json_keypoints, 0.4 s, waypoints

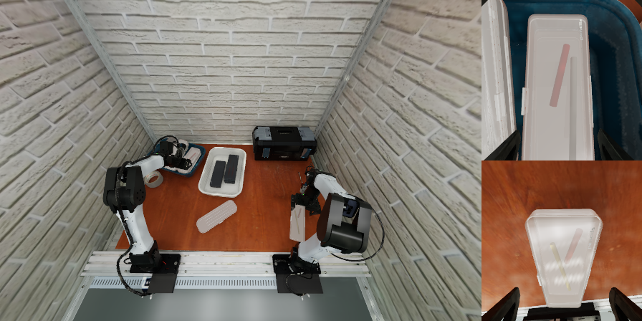R 218 -371 66, -20 5 -98, -26 -97 0, 88. L 524 295 62, 55 -20 -81, -32 -95 1, 79. Camera -47 -57 800, 63 0 -78, 0 -100 1
{"right": {"points": [242.2, -377.7, 183.0, 232.4, -319.1, 65.5, 204.2, -423.7, 65.7]}, "left": {"points": [457.6, 318.8, 159.2, 507.9, 247.8, 62.8, 540.1, 341.7, 61.5]}}

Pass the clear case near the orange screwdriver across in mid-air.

{"right": {"points": [242.3, -377.6, 183.2, 232.4, -319.3, 65.7, 204.3, -423.4, 65.9]}, "left": {"points": [408.9, 287.8, 230.2, 463.0, 217.9, 135.1, 493.9, 311.8, 135.1]}}
